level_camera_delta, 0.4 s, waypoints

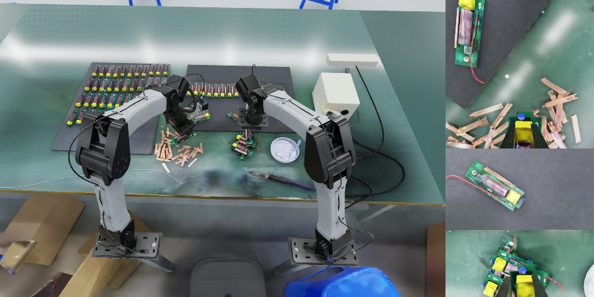R 100 744 550, -5 95 31, 100 6 -1, 19. L -128 754 533, 22 96 17, 59 0 -80, 14. Camera 836, 0 86 52, 100 0 0

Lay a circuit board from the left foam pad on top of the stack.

R503501486501523500488 L527487511503476497493
